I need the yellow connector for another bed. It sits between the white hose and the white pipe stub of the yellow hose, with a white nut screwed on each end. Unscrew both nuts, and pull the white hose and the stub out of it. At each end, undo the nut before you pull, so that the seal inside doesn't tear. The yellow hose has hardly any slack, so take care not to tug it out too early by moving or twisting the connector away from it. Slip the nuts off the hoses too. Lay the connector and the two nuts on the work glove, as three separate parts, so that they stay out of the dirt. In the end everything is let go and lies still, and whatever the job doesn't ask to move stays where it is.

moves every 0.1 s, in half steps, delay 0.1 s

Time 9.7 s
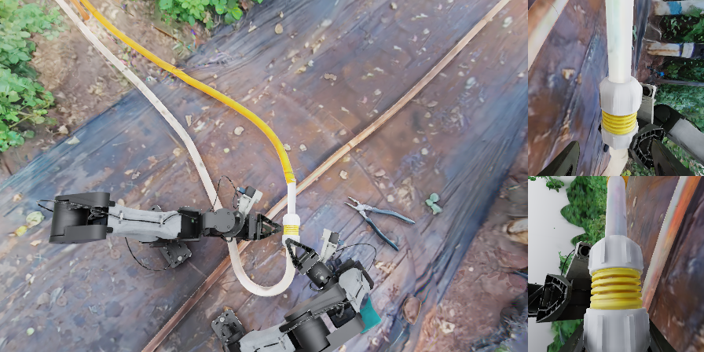C573 R517728271435512575522598503047 L510724278593537498537407495065

hold
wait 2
L525506499500500489500
L552512500501502479500
L555530500498502484500
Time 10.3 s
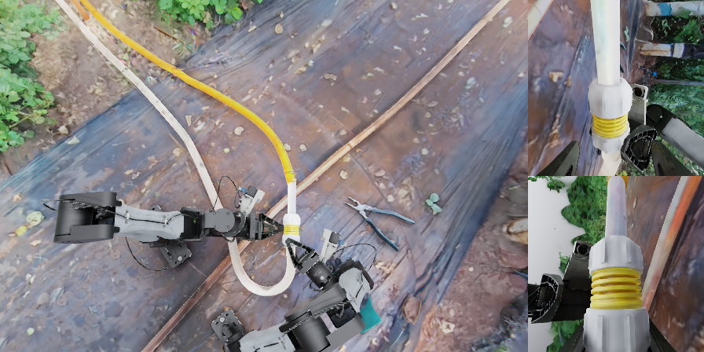C573 R517728271435512575522597504047 L515721278596527498527404494065

L548538499498502490500
L540520496498502493500
L537510496
L532488498
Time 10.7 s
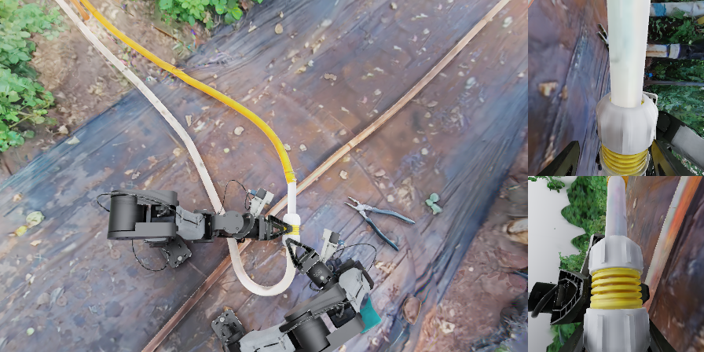C573 R517728271435512575522597504047 L520730278596526498526404495065

L530478498500502492500
L521478498498502493495
L520480497500502494495
L520480497500502494500
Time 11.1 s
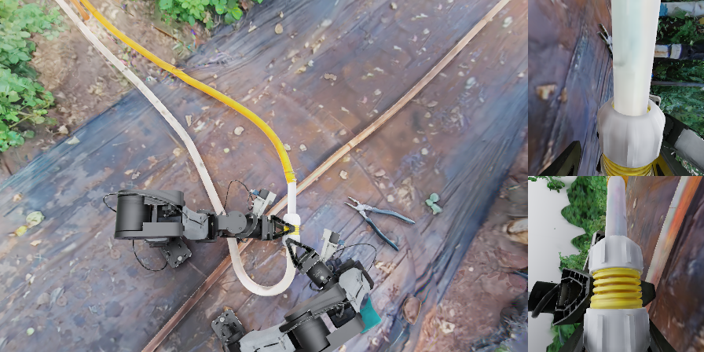C573 R517728271435512575522597504047 L521729278597525498525403495061

L518480498500502494500
L513484498
L507492498
L503494497500502497494
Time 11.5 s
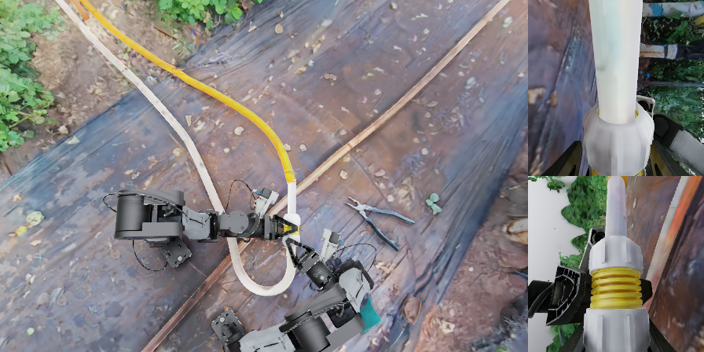C573 R517728271435512575522597504047 L523728278597524498523403495061

L503494497500502497494
L501496496
hold
hold
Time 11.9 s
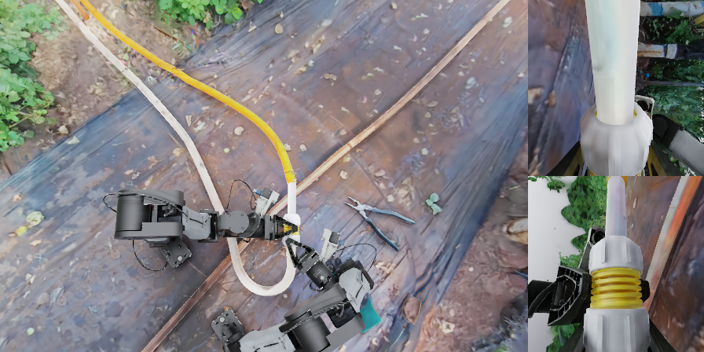C573 R517728271435512575522597504047 L523727278597523497523403495055

hold
L500500500500500500472
L500500500500500500472
L501498501500500500485
L501498501500500500486
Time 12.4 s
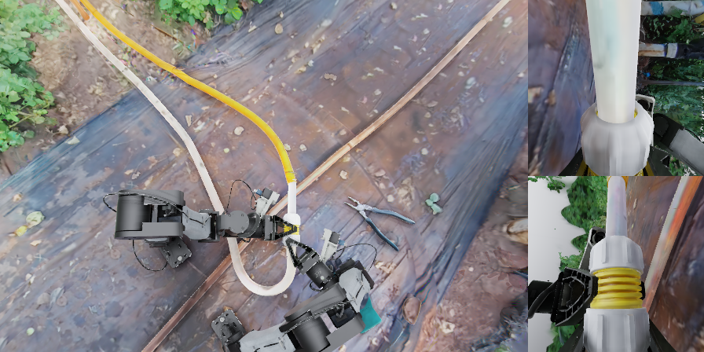C573 R517728271436512576522597504047 L523727278597523497523403495042

L500498500500500500486
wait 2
R499504499497500483490
R499504499496502466490
R499498499493502458490 L501492501
R498492496489502459490 L501488499497500494490
R497494494488504458490 L501490496496500496490
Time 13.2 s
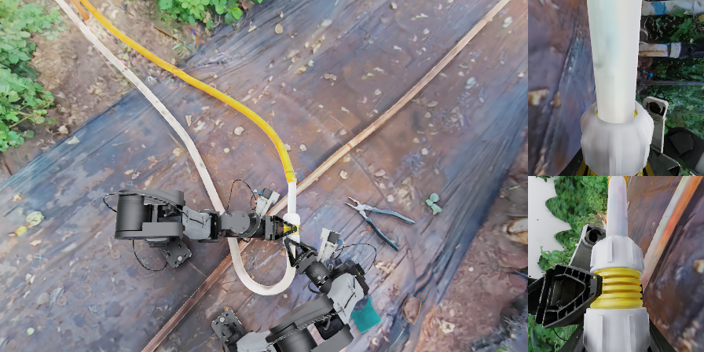C573 R517729272440525576543590505047 L523728278597525498524403493042

R498496493488504455490 L500494497
R498500493489506454490 L499496499
R498502493490506452490
R498502493490506452490
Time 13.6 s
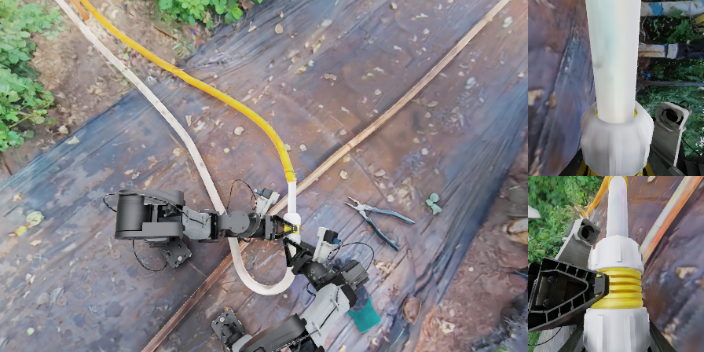C573 R518729271451541577566575502047 L523727278597524498523403494042

R498502493490506449490
R498502493492506448490
R498502493492506448490
R498504493493504449490
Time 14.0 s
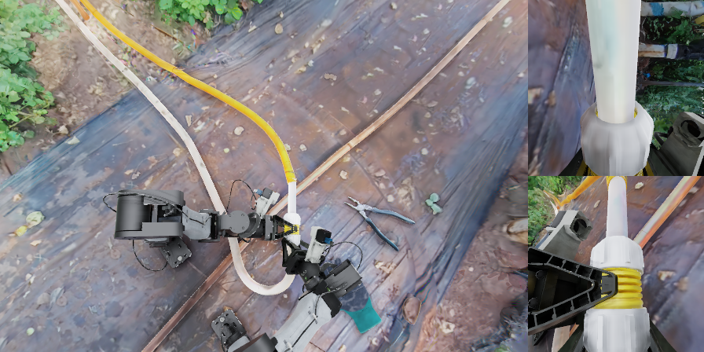C573 R518729271466555576584554499047 L523727278597523497523403495042

R498504493495504448490
R498504493495506448490
R498506490494506445490
R498506487495506448490
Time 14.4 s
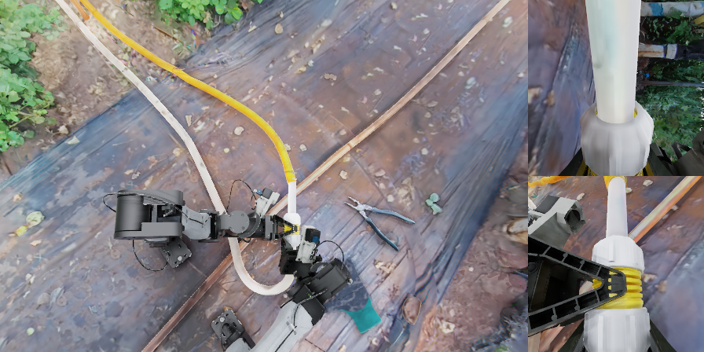C573 R519729271484563576596527497047 L523727278597523497523403495042

R497506486495504448490
R498506484495504448490
R498506484494504445490
R498506484494504445490
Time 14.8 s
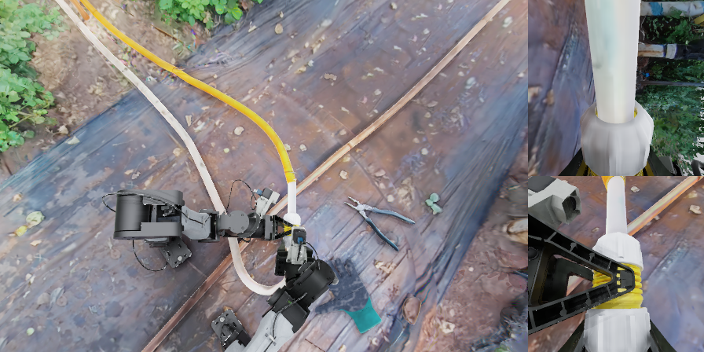C573 R519729270504566575600500495047 L523727278597523497523403496042

R498506484494504445490
R500506486494504445490
R500506486494502445490
R500506480496502460490
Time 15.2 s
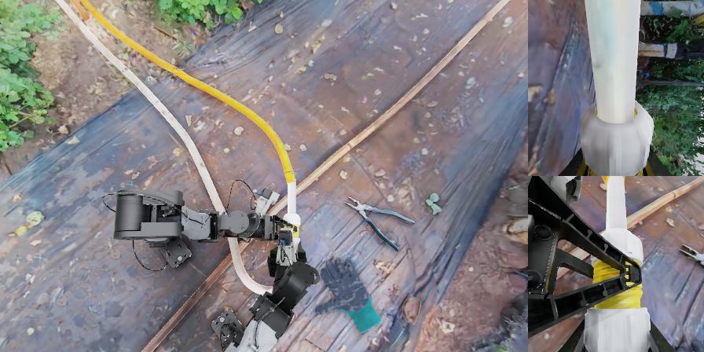C573 R520729269524563574595471494047 L523727278597523497523403496042

R497506475497502477490
R497506480498500490490
R495506482
R495506479
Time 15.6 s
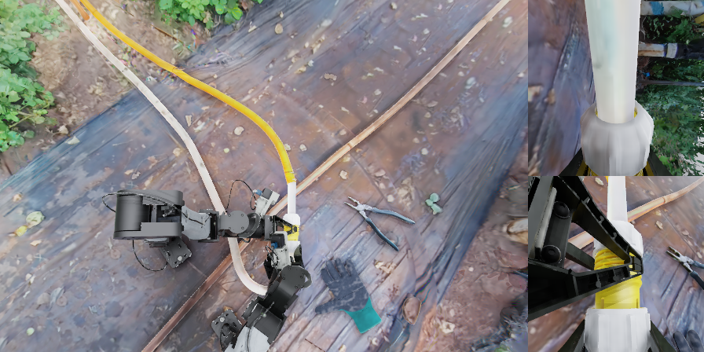C573 R520729266529562573593462495047 L523727278597523497523403495042

R495506476
R494506478
R492506482
R494506486
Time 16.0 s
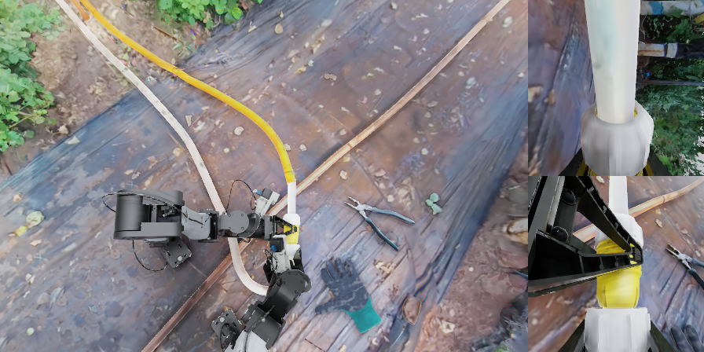C573 R519729264529562573592462496047 L523727278597523497523403495042

R494508489
R496510490
R496510490
R496512490
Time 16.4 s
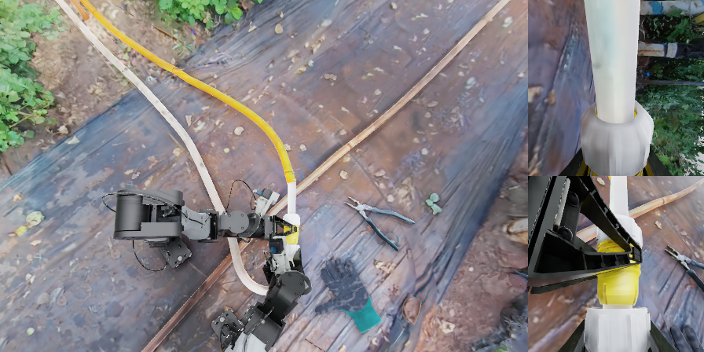C573 R519729264529561574592461496047 L523727278597523497523403495042

R497510492
R498510493
R498508496 L501498501
R498508496 L503498500
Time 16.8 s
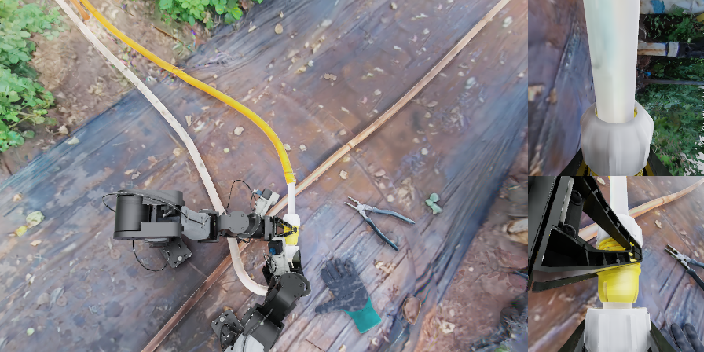C573 R519729263529561574592461496047 L523728277597524496524403494042

R500508497 L503496500
R500506497 L503496503
R500506497 L503496503
R500504497 L503496500
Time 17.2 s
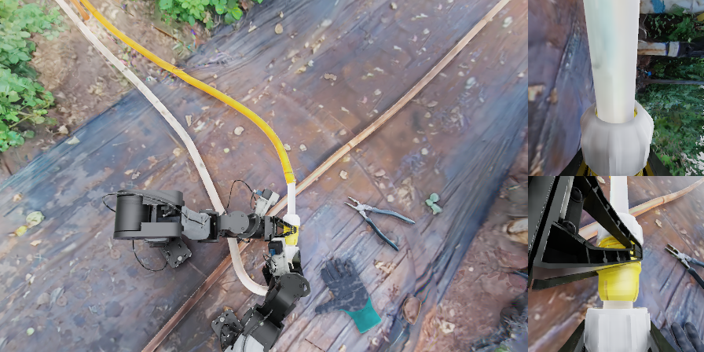C573 R519729263529561574592461495047 L523728277597524496524403494042

R500504497 L503496500
L503496500
L501496501
R500508500 L503496500
R500514500 L503496500
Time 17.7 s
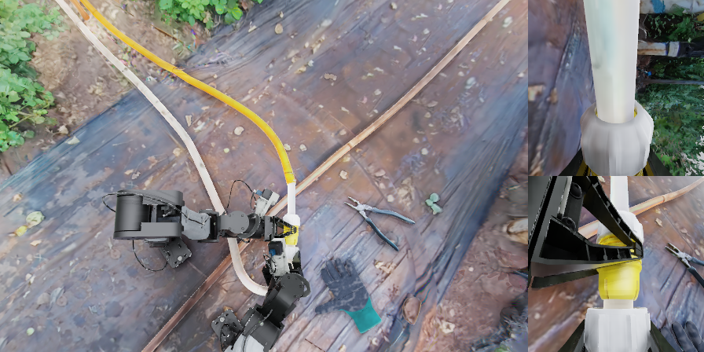C573 R519730263529561573592461495047 L523728277597524496524403494042

R500514500500502500521 L501496501
R500510500499502501521 L503496503
R501504501499502501514 L503496500
R506490506
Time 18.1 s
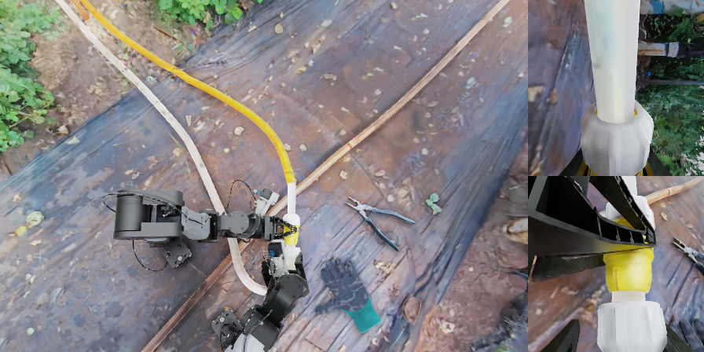C573 R518733262529563572593463496067 L523728277597524497524403494042

R507486507
R506486508
R504486498500508508500
R501488490496514521500
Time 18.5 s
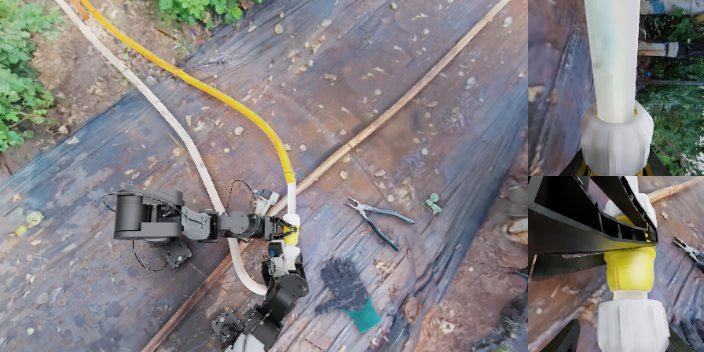C573 R518734261528564572593464496067 L523728277597524497524403494042

R501484484494520530500
R501486482495522534500
R501486482497522535500
R504478487499522535500
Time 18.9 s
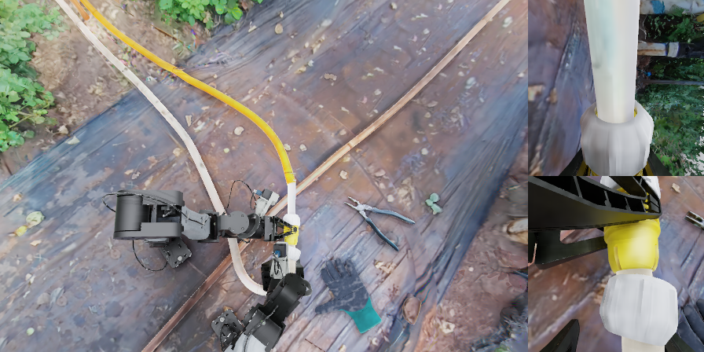C573 R516736256522575562598481488067 L523728277597524497524403495042

R507470493501522534500
R508468494499524533500
R510470501503516520500
R513470510507510507500
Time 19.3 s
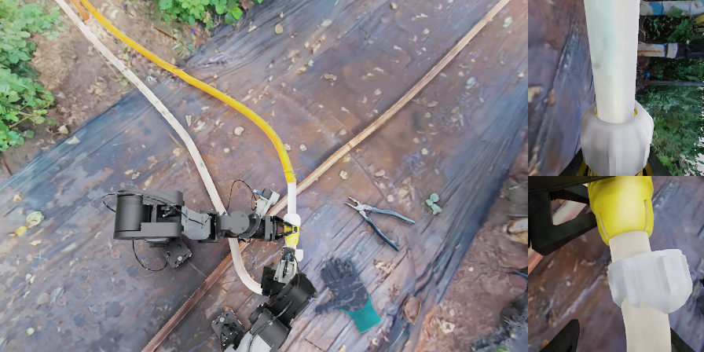C573 R515735252514582556598499478067 L523727277597524497523403495042

R512474511507506501477
R512476511506504500477
R513476510507502498489
R505478513507498498500
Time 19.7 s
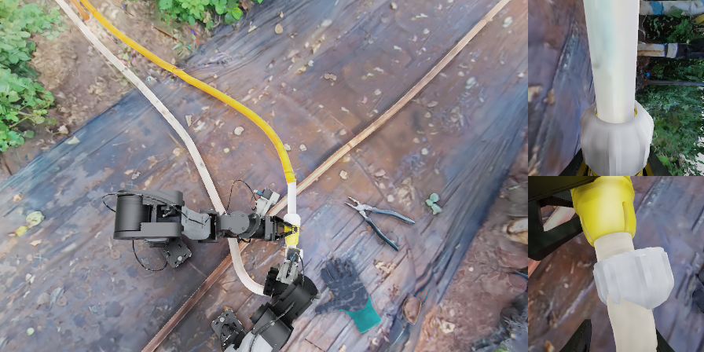C573 R516735252515582556597500474045 L523727277597524497523403495042

R503478514507498498500
R503480511507498498500
R503486508506498500465
R500494503503498500465
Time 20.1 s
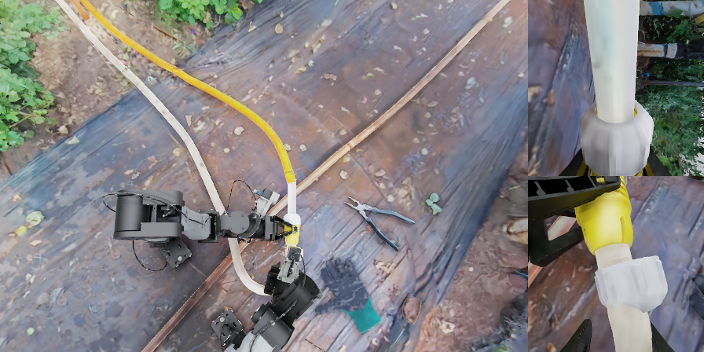C573 R518733253518581556596499472028 L523727277597523497523403495042

R490496507503494503482
R487498507503492503482
R487498507503492503482
R487498507503492503490
R487498507501492501490
R487500490501492501490 L502502527
R487500476501494501490 L505500552
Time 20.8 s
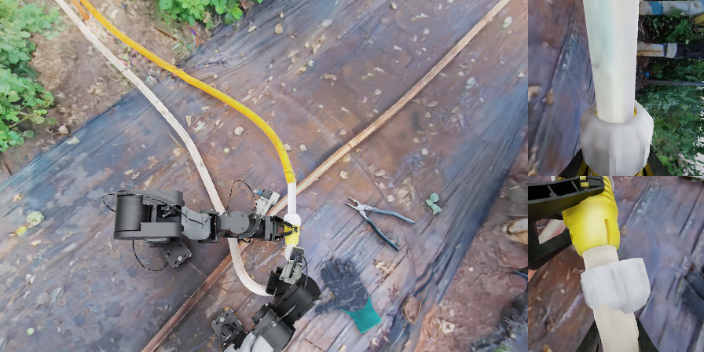C573 R518732253517580557596499472028 L523727277597523496523403495042

R486500462503494500490 L507498573
R490508449 L512498594506494500490
R495518451493498496490 L511500590508484500490
R500528456487500493490 L510506579511478503490
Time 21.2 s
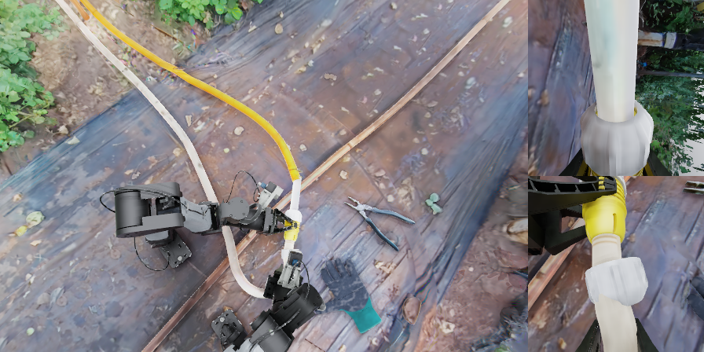C573 R512729251508576564597508479028 L526722285598518489518402497042

R539554471478506488490 L494532541506484511490
R562580473471512489490 L489540529505488513490
R569594472466516489490 L489538529503488511490
R566600463463520492490 L489538529503488511490
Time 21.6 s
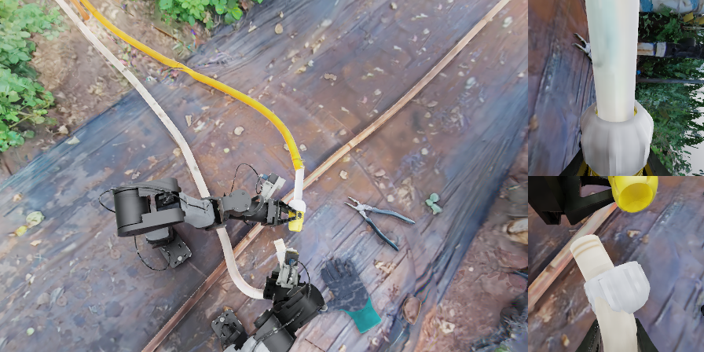C573 R515734254502577564598509485028 L526722286598518490517402495042

R561582459466522489490 L488534516503488511490
R558572456466522487490 L487528505500488508490
R554556452470522482490 L486524492500488508490
R553546448470522479490 L484524482499490507490
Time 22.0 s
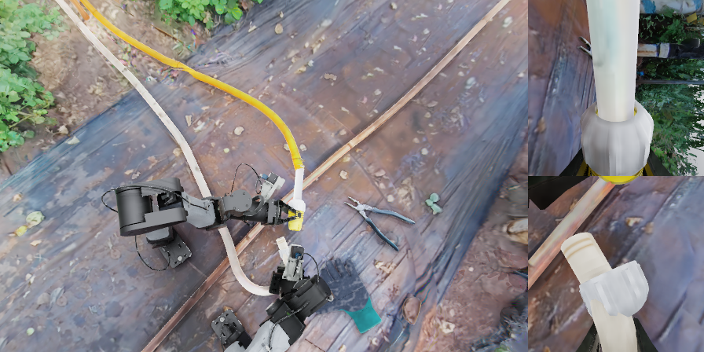C573 R516740256498579562598513486028 L526724287598519493519402494042

R553540448471522478490 L481524476497492509490
R553540448471522478490 L481522471496494507490
R553540448471524478533 L482518466496496504490
R551540446471524478533 L482514461
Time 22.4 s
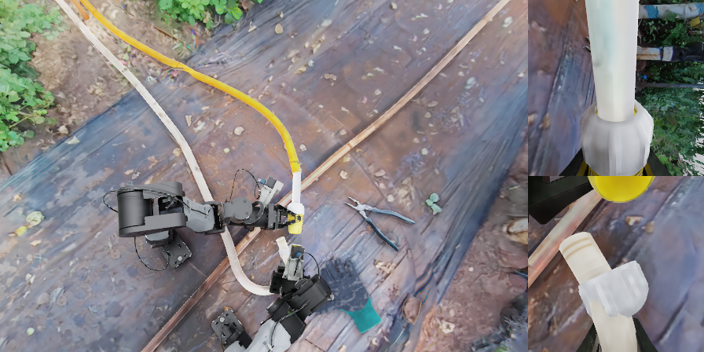C573 R517740255500579561598511485038 L526725284598522497521403493041

R543538449470522482521 L484512468
R522532460476516491500 L485512475496504504490
R516492474494510497500 L487510479494506503490
R511454486511504503500 L485510478494506503490
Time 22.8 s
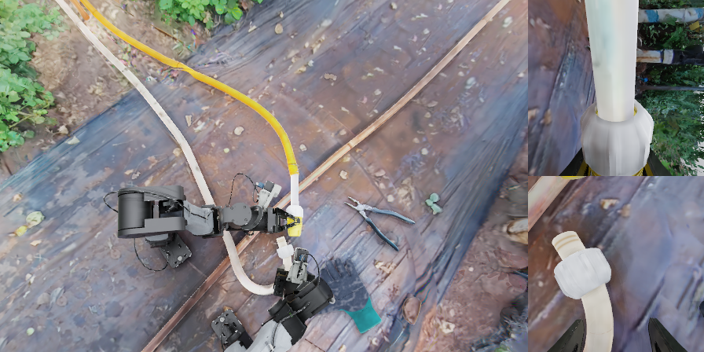C573 R521743251508583555598505479059 L525726283598522500522403494041

R510452493514502500500 L487510476494508503490
R509428525525494497500 L487510476494508503490
R505410547534490499500 L488506480496506502490
R505422541528492499500 L493502485
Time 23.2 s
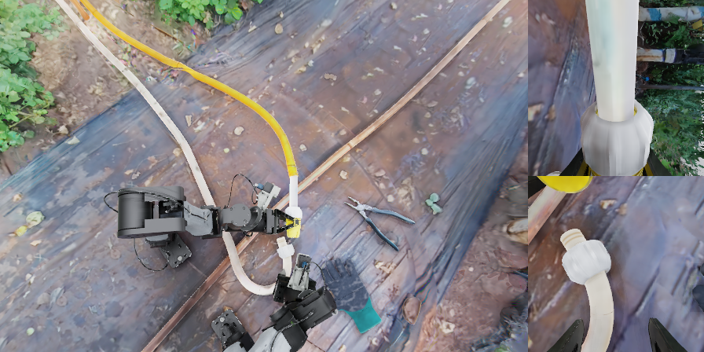C573 R521738250505579561597509479059 L524727282597523499523403495041

R501426548530494501500 L497498489
R496436551530494504500 L498494493
R497436555530496504500 L500494494
R498444545524498504500 L500494494
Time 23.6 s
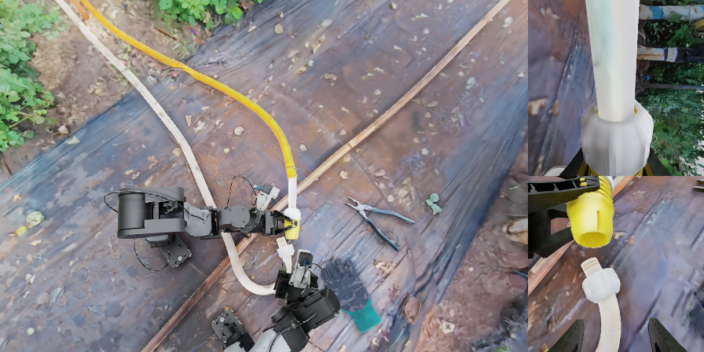C573 R521732255503571571598512484059 L523728281597523498523403496041

R497448541520498505500 L501496496
R500452541518498504500 L500496497
R501452542520498502500 L500496497
R501458537516500504500 L501496499
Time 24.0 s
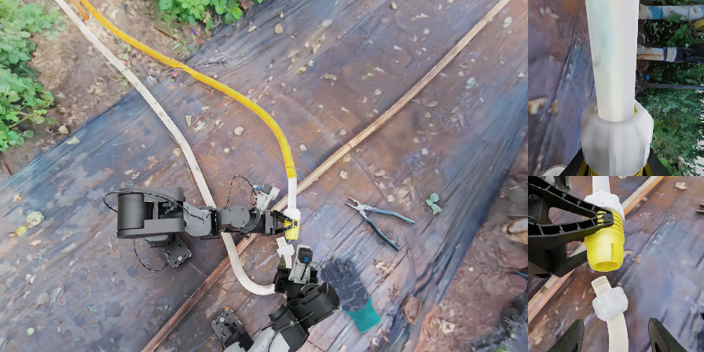C573 R520728260501565576598514487059 L523727281597523498523403496041

R499462533514500505500
R498466531513500504500
R498466531513500504500
R496470530511498505500
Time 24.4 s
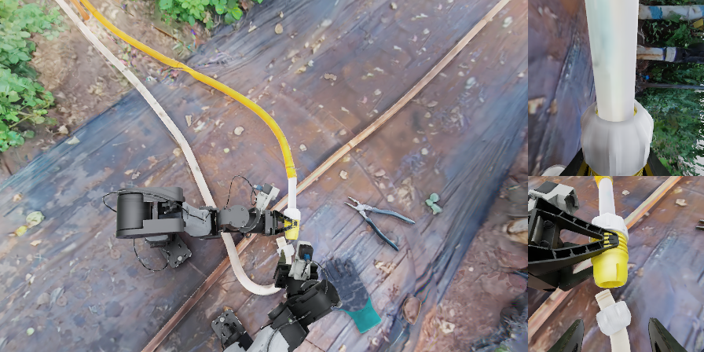C573 R520726263500561579598515488059 L523727281597523498523403496041

R498474523509500505500
R499478518506500506500
R500478514504500504500
R500478514506500503500
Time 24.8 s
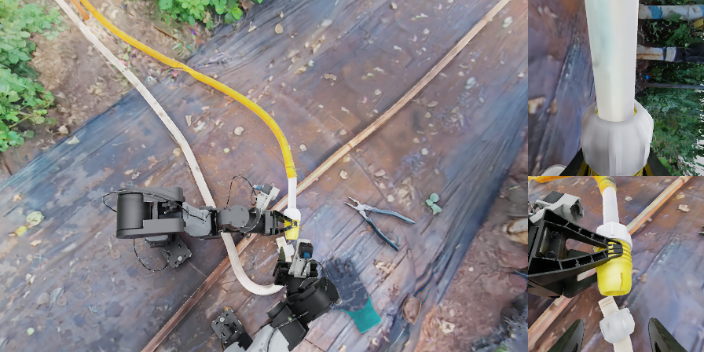C573 R519725264499560580598517489059 L523727281597523498523403496041

R503476514
R503478514
R505478513
R503484508
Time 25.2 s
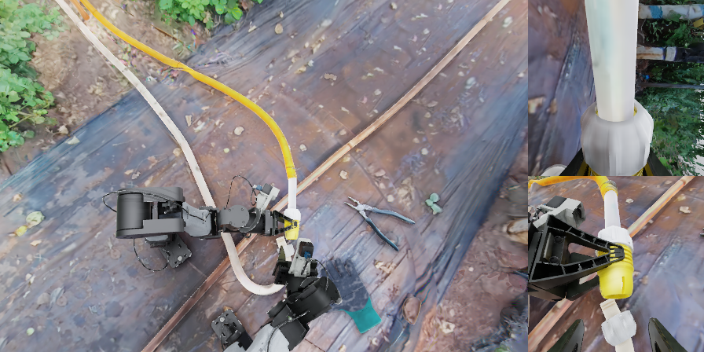C573 R519723266498558581598518489059 L523727281597523497523403496041

R502492504
hold
hold
hold
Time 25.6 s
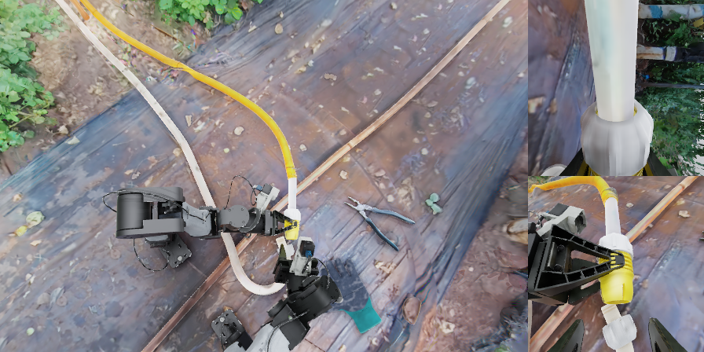C573 R519723266498558582598519489059 L523727281597523497523403496041

R500512520500498500505
R501524540500498500505
R498536542497498503500
R501542534493502504500
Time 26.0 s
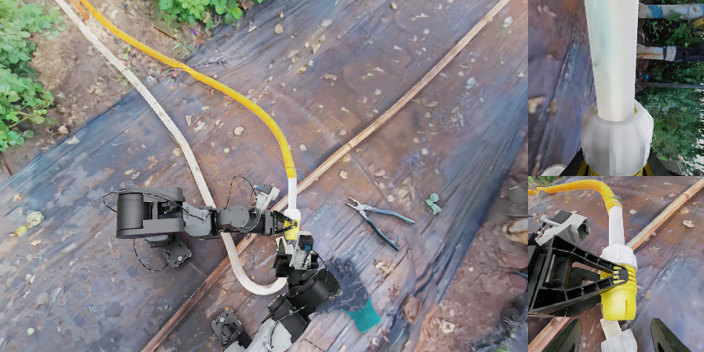C573 R519723271496555583598517494063 L523727281597523497523403495041

R505538521492504503500
R506532514493506502500
R509522505494506500500
R507516498494506500500
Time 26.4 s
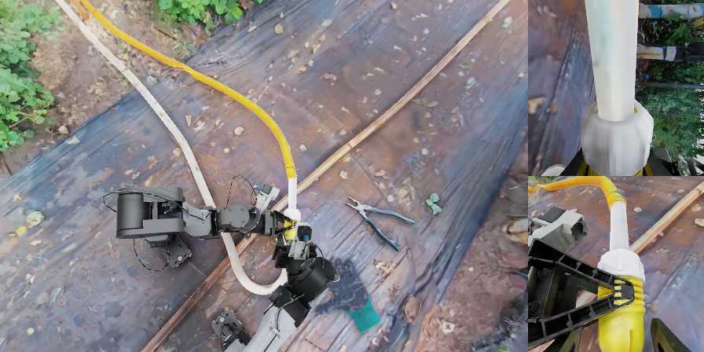C573 R519728276494556583598518494063 L523727281597523497523403495041

R504512496494506500495
R504510496496504499495
R506510497496504499500
R507510496496504499500
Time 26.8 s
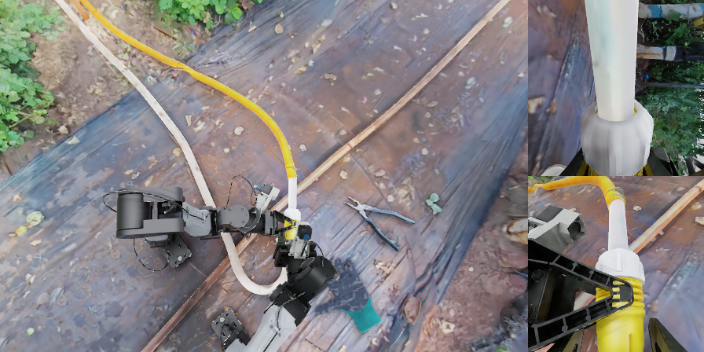C573 R519728276494556583598519494059 L523727281597523497523403495041

R504510496496504499500
R504508496
R501506496497502500495
R500506497499500501495
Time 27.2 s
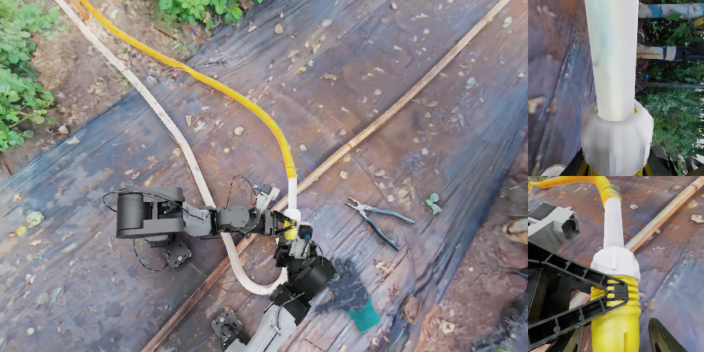C573 R520728276496557582598518492057 L523727281597523497523403495041

R499504499
R497504497
hold
hold
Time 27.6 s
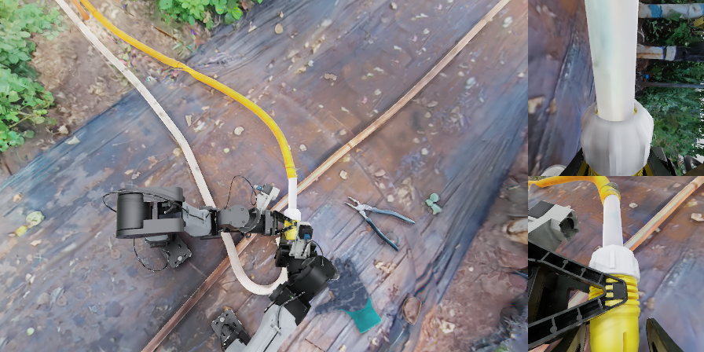C573 R520729276496558582598518492055 L523727281597523497523403495041

R499500499500500500473
R499500499500500500473
R500502497500500500487
R501502499499502499487
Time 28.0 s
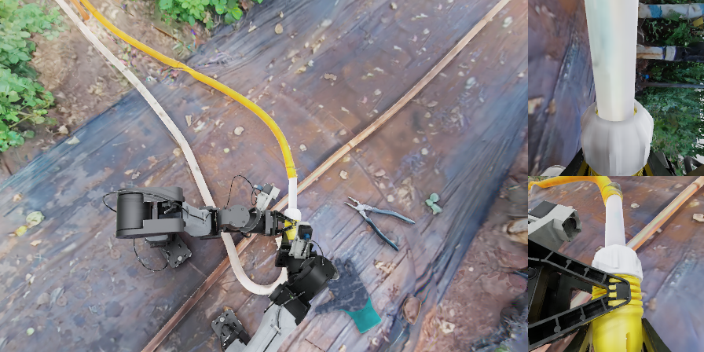C573 R519729276495557582598519493042 L524727281597523497523403495041

R500502497499502499487
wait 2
L499502499500500500529
L499502499500500500528
L499504499499500501517
R501494501 L497508500
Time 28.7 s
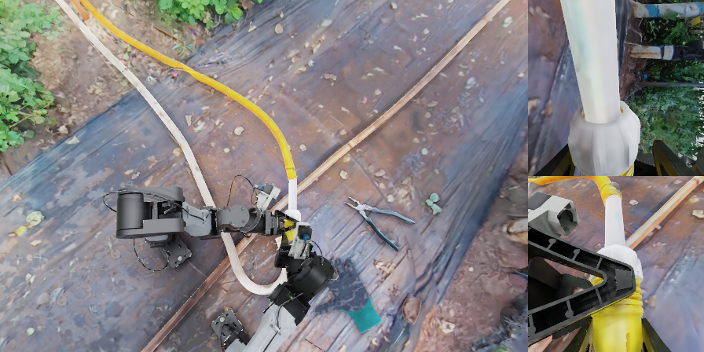C573 R519730276496558581598518491042 L524726281598521497521402494068

R501494501 L497508500
R501494501 L497508500
R500494503 L497506500
R500494503 L497506500
R500494503 L500504511497508503500
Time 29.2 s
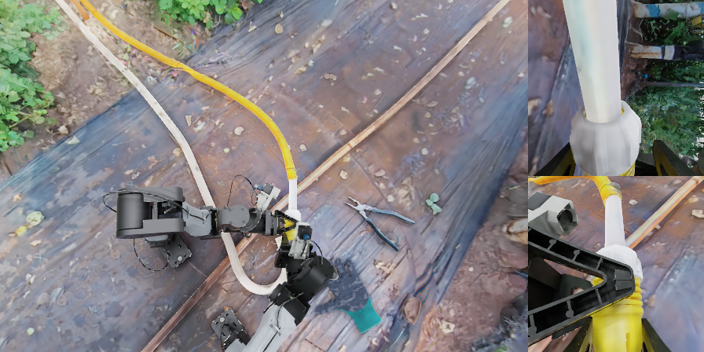C573 R519730276496558581598518491042 L524726281597522497522403494068

R500494503 L502502521496516504500
R500496503 L505498524496520502500
L504490507497520497500
L504492498500520497500
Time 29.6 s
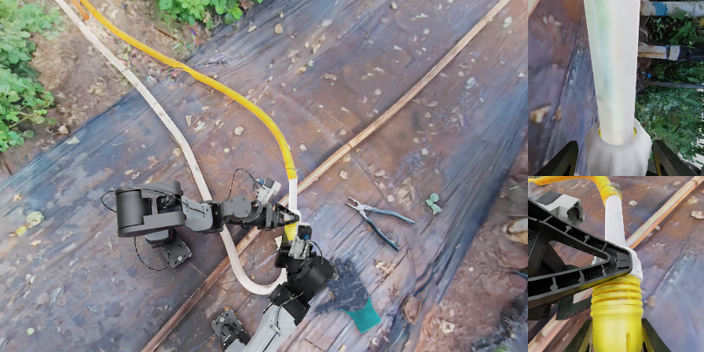C573 R520729276497558581598518491042 L524727285597524491524403496068

L503498500500520500500
L504498510501520501500
L503500511501520501500
L504498510500520500500
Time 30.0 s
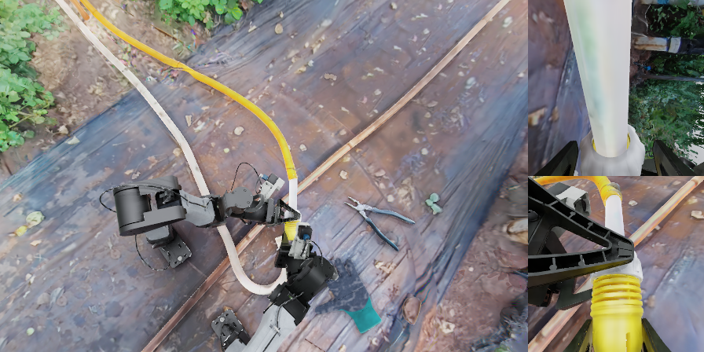C573 R519729276497558581598518491042 L525727287595525484525403496068

L502500504501516499500
L501504499503512500500
L498510496501508501500
L500510500501506501500
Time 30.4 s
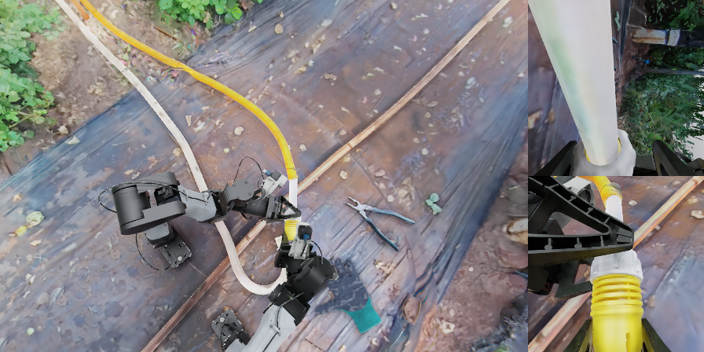C573 R519729276497558581598518491042 L525725287595524479523403495068

L500510503
L502510504
L501510501
L501508501
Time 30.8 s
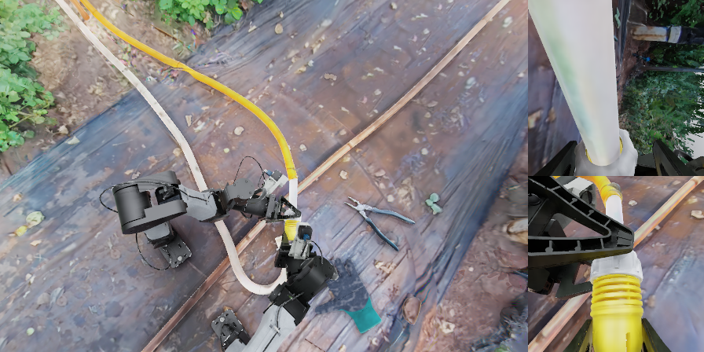C573 R519729276497558581598518491042 L525726287594524477523403495068

L501504501
hold
hold
hold
